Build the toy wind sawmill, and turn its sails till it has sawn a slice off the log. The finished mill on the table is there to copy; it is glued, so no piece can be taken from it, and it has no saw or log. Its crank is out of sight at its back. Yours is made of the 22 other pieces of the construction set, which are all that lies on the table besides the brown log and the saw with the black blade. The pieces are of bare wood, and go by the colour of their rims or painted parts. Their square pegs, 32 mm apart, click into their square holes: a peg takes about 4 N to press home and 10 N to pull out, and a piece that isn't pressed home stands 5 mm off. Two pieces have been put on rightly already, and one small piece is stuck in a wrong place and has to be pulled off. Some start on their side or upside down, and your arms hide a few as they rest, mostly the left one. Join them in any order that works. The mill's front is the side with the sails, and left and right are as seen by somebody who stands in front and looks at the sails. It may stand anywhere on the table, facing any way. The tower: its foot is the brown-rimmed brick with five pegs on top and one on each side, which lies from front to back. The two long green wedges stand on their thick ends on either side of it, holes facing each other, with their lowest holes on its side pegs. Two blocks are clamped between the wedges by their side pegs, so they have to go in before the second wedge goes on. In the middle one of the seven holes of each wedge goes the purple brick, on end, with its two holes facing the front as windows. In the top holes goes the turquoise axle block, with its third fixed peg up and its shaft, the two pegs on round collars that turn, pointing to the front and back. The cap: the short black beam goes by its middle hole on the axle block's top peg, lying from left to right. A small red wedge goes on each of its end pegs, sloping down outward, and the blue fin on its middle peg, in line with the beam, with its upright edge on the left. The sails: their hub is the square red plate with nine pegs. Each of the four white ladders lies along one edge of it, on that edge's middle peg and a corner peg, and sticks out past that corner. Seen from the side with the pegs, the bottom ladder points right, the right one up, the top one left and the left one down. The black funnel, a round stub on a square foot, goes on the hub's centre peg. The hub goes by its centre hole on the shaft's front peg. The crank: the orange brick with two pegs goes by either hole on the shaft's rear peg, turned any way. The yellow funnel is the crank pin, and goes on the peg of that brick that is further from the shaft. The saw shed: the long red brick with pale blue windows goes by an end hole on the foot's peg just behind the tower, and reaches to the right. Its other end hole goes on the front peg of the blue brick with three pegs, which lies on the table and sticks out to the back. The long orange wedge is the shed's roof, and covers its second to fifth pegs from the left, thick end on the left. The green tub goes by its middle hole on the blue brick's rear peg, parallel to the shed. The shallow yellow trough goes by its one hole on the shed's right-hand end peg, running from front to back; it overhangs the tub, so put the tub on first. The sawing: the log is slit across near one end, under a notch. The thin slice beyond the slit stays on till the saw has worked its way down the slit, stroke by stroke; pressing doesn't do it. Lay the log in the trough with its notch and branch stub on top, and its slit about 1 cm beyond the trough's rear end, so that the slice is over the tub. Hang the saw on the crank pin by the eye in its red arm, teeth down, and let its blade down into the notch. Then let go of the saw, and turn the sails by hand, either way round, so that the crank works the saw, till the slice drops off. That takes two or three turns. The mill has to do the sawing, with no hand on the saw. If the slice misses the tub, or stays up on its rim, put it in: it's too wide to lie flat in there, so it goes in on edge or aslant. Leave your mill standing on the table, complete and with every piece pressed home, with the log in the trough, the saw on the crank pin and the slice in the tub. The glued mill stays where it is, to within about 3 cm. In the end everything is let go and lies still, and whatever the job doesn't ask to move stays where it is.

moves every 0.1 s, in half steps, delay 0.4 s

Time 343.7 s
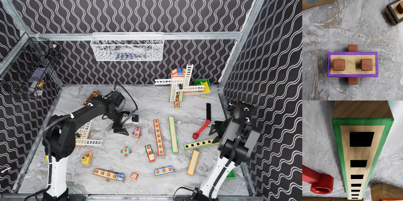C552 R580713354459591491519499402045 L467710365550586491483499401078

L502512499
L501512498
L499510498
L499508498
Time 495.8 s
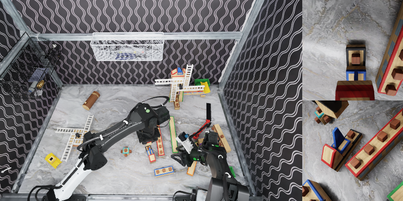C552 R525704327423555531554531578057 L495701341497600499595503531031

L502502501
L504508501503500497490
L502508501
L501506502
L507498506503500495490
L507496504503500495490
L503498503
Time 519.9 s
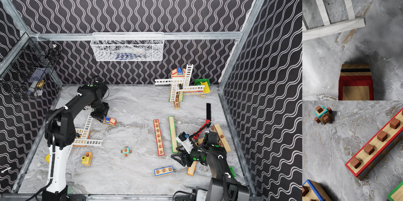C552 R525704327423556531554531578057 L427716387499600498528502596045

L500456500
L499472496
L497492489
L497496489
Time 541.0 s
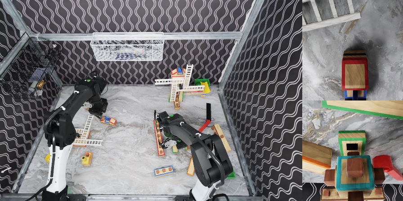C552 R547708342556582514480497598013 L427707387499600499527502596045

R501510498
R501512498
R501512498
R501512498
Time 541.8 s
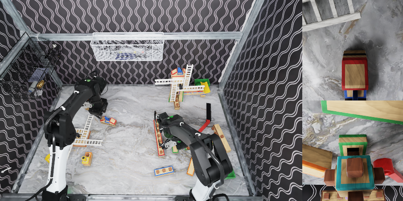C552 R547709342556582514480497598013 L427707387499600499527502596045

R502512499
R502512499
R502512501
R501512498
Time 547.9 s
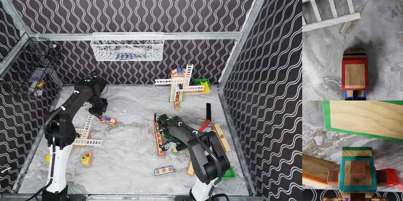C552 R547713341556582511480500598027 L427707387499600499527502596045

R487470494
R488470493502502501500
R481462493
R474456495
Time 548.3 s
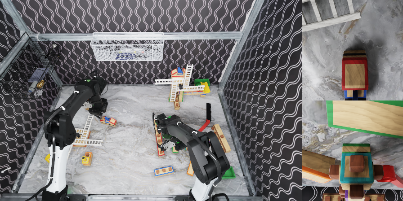C552 R546711341556582511480500598027 L427707387499600499527502596045

R478462496
R489474493
R498484491
R498486491
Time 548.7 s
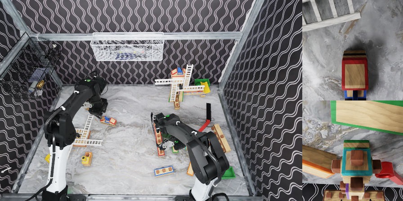C552 R545709341556582511480501598027 L427707387499600499527502596045

R497488495
R497488495
R497488497
R496490499
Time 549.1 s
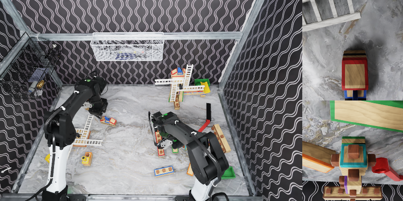C552 R542706341556582512480500598027 L427707387499600499527502596045

R498492501
R498494501
R499496502
hold
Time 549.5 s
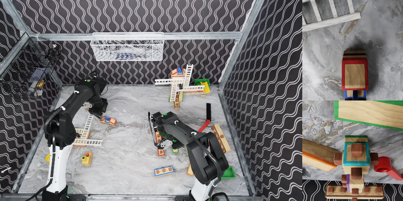C552 R542705340556582511481500598027 L427707387499600499527502596045

hold
hold
hold
R494490500503504503500
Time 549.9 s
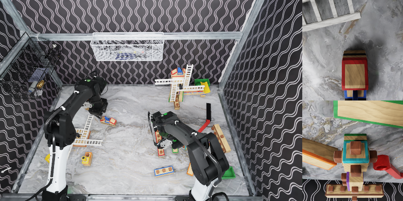C552 R542705341556582511481499598027 L427707387499600499527502596045

R487480501505508503500
R486484505510520509500
R488492507513530514500
R492506506512540518500
R492512508513544520500
R493518512513548520500
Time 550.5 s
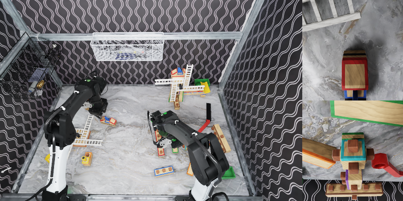C552 R541703341555583512483497598027 L427707387499600499527502596045

R493522512511550520500
R490526516511552520519
R490526516511552522519
R489526518511554522510
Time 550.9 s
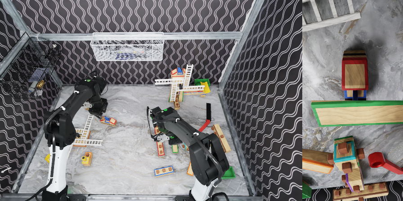C552 R537701343549586511499487599027 L427707387499600499527502596045

R489526520511554522500
R487526524511554520500
R487526524511554520500
R487526525511554522500
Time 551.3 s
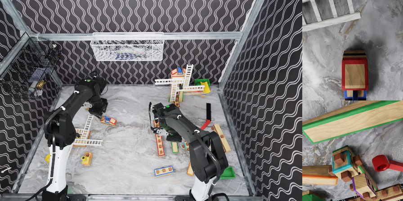C552 R535702345542591507524481595045 L427707387499600499527502596045

R486526529511554522500
R485524531511554522500
R484524535511556522500
R486524536511556522500
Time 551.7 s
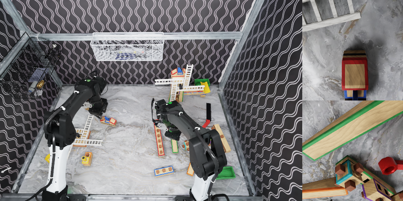C552 R533703348534594504548479585045 L427707387499600499527502596045

R486524538511556522500
R486524538509556521500
R485524540509556521500
R487524542509556521500
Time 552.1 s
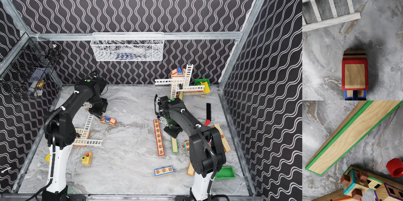C552 R531703352526597501570481569045 L427707387499600499527502596045

R489524543507556520500
R489524543506556522500
R489524543506556522500
R489528541505550520500
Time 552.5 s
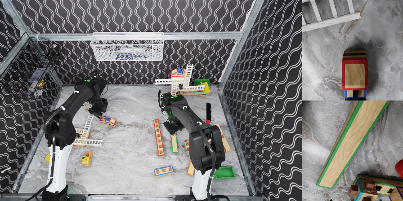C552 R530704356517599500587485548045 L427707387499600499527502596045

R489530541506546518500
R493536533505532514500
R495538528504520509500
R498542522503512505500
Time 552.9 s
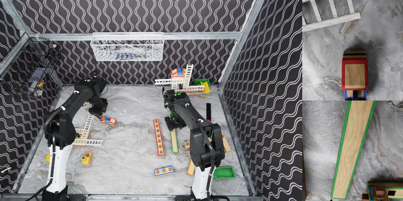C552 R529704360508600500597492524045 L427707387499600499527502596045

R500548516499508502500
R501552511498506501500
R504554507496504501500
R504548507
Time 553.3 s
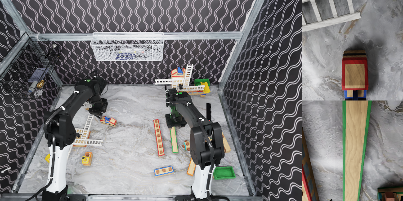C552 R528705364502600502599498510045 L427707387499600499527502596045

R504542507
R504536507
R504534507
R505534505
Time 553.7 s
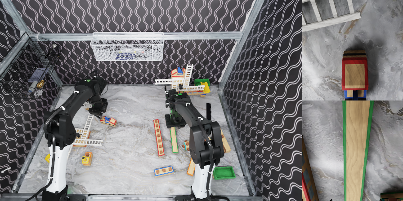C552 R527707364502600502600498508045 L427707387499600499527502596045

R505534505
R505530503
R503518503
R501506504
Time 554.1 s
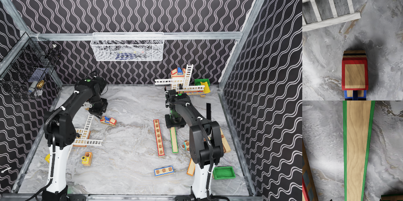C552 R527708365502600502600498508045 L427707387499600499527502596045

hold
hold
hold
hold
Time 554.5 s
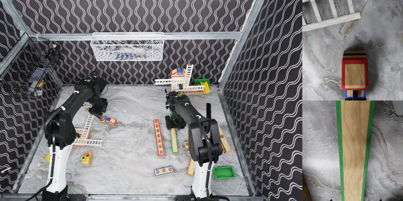C552 R528712365502600500600498507045 L427707387499600499527502596045

hold
R500512500500502500500
R499524502
R499536502
R499540504
R498532506
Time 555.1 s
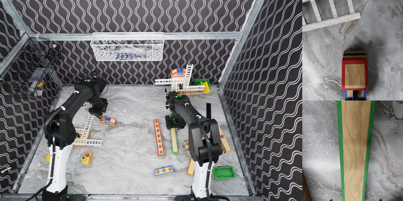C552 R528713365501600501600499507045 L427707387499600499527502596045

R498526508
R497522510
R498522506
R499520504
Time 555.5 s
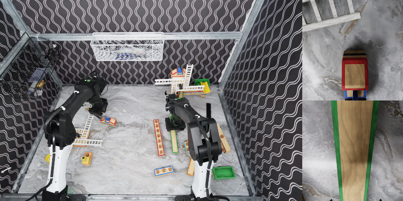C552 R528718364502600500600498506045 L427707387499600499527502596045

R499520504
R499520504
R499518504
R499514502
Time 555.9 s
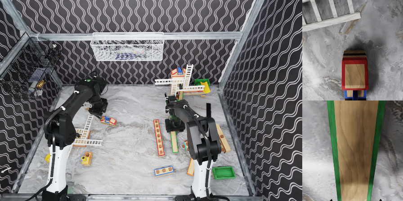C552 R528721365501600501600499506045 L427707387499600499527502596045

R499512504
R499508502
R499506502
R499506502
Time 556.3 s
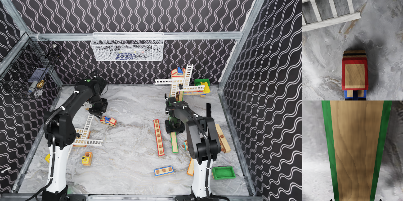C552 R528723365501600501600499506045 L427707387499600499527502596045

R499504502
R499504502
hold
hold
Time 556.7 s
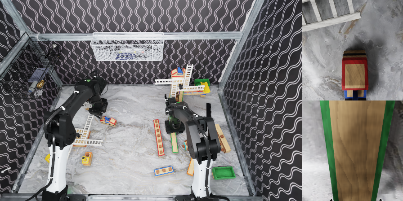C552 R528724365501600501600499506045 L427707387499600499527502596045

hold
hold
R499500502500500500460
R500500500500500500460
R500498500500500500469
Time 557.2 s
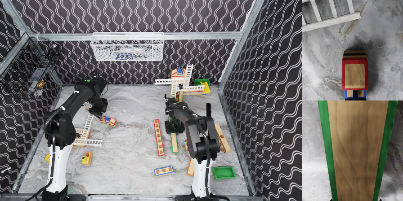C552 R528725365501600501600499506045 L427707387499600499527502596045

R499498502500500500469
R500498500500500500469
hold
hold
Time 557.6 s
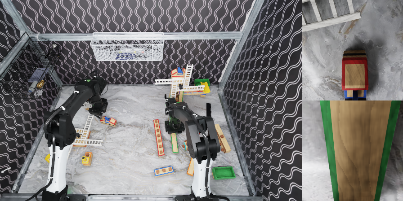C552 R528725365501600501600499506032 L427707387499600499527502596045

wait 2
R500486500 L506484500502504499500
R500474500 L515468500505508497500
R504452501500502500490 L535460501510520492500
R505430503502506501490 L553452502516532488500
R519414505504518499490 L571448498521544485500
R533402501504532499490 L581438501527548483500
R545394495505542497490 L581432501530550481500
R552388493507548498490 L578432502532550482500
R551392487507550498490 L576436502532550482500
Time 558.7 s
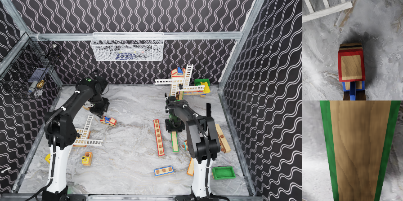C552 R528722365501600499600499505032 L429706387500600500532500595045

R553396481505552495490 L577440498532550482500
R552404475505552495490 L577438498534550482500
R551410472505552495490 L580436496536552483500
R552420468505552495490 L580436495536552483500
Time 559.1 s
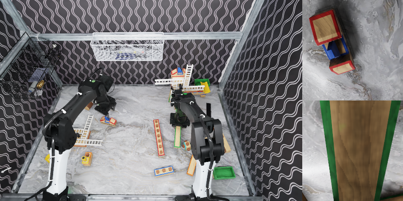C552 R535709367501600500599499485032 L442699385510599509555487583045

R552426468506552493490 L582436495536552481500
R552436468506552493490 L582440495536552481500
R552444468508552492490 L583444493536552483500
R550454468508552492490 L583446491536552483500
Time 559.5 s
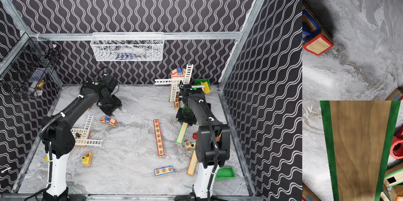C552 R542699366502600500591498459032 L452694383519597516571475566045

R550462468508554492490 L586448490536552483500
R549478463508554492490 L586448488538552481500
R548492459504554493490 L586448488538554481500
R547502463506552491490 L589448486538554481500
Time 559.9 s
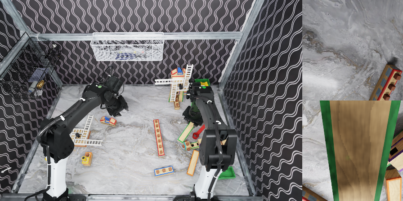C552 R550693363504600499578497437032 L463690380529593521583464544045

R547504471509552490490 L590446487541554480500
R545508473511552490490 L590450483539552479500
R544508475513550491490 L590454481539552479500
R541508478513546489490 L591452479541552480500
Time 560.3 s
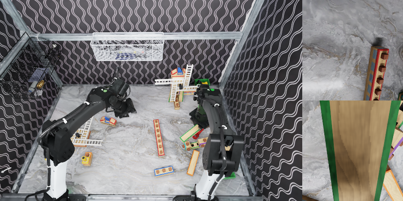C552 R558692358505600499558496419032 L475689377539589522588457519045

R538508481513542489490 L591452477541554478500
R529518491511528489490 L590456474541554478500
R523528498511518490490 L590458472541554478500
R516518502508508492490 L591460470541552478500
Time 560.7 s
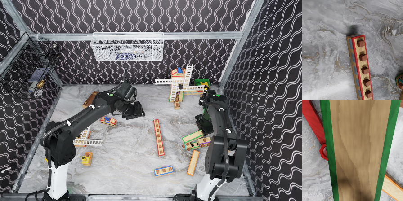C552 R564696354506600497538495408032 L485688373548585522588452495045

R513502506508504492490 L591464469539552477500
R513490506508502492490 L590472464539552477500
R510490503508502492490 L591480462537552477500
R511490499506502493490 L589492460537552479500
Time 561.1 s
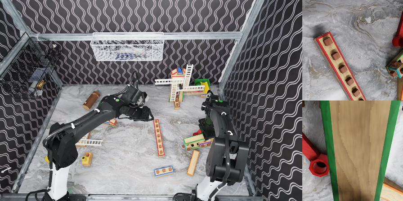C552 R568702351507600497522496403032 L498687367559579519579450465045

R509490496504502493490 L590496458537552479500
R507488496504500493490 L586502459537550479500
R507490498503500495490 L577504461532546480500
R502494499 L564500470528538481500
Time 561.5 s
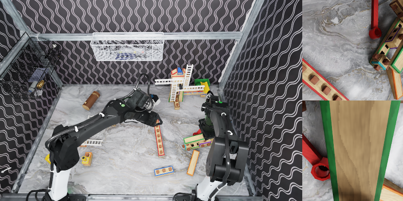C552 R569702352507600499521498402032 L509685360568572515564451441045

L554496475526532482500
L547494479523528483500
L543496480519524484500
L540498482516522486500
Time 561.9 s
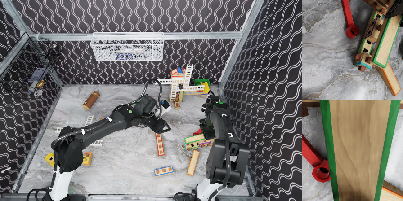C552 R569701351510600501520499402032 L518686354574567509549456424045

L532498488514518487500
L530498487512516487500
L528496487512516487500
L531496485512516487500
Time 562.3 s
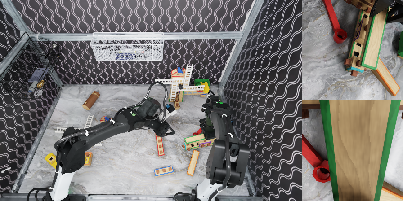C552 R570701351511599501520499402032 L524687350578563505536462415045

L531498484512516487500
L528498487509514488500
L523498490509512490500
L520498495506510491500
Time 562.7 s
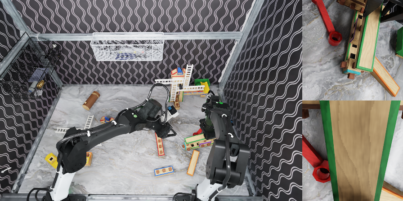C552 R570701351511599501520499402032 L525687349579562503532464412045

L518496496506508491500
L518494496507508489500
L518492496505508489500
L515494498505506491500
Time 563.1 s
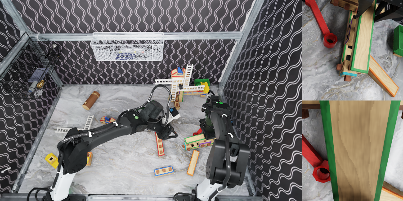C552 R570701351511599501520499402032 L527688347579561502528465411045

L511498497503504495500
L507500498
hold
hold
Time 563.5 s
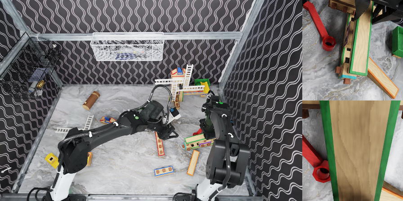C552 R570701351511599501520499402032 L528687347581559501526466409045

hold
L498504501
hold
hold
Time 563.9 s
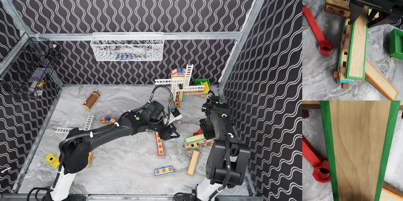C552 R570701351511599501520499402032 L530687347582557501524467409045

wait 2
R500506500
R502514501
R502512501
R501514502
R501512502502502501490
R501514502
R502514501
R501510502
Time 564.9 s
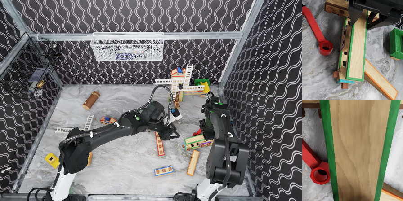C552 R570703351510599500520498402032 L529687347582557501524467409045

R501508502
R501504502
R501502502
hold
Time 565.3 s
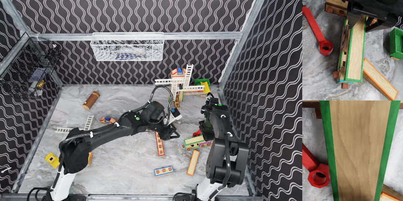C552 R570705351510599500520498402032 L529687347582557501524467409045

hold
hold
hold
R502502501
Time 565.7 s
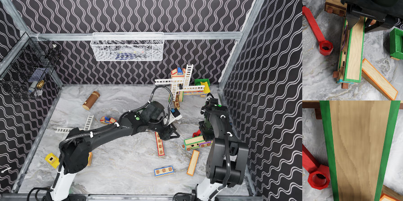C552 R570705351511599501520499402032 L529687347582557501524467409045

R504504501
R504504501
R504504499
R502504499
R500504500
R500504500
hold
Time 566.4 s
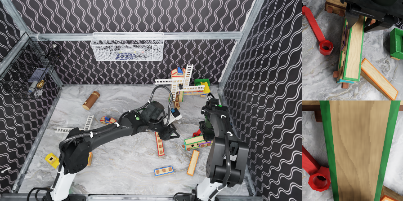C552 R570706351510599501519499402032 L529687347582557501524467409045

R500504500
R499504502
R500506500
R500506500
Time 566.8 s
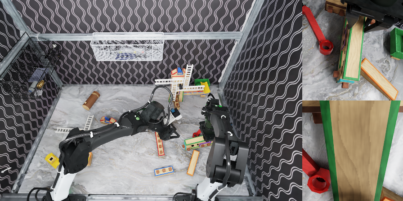C552 R571707351510599501518499402032 L529688347582557501524467409045

R500506500
R501504502
R501504502
R500504500
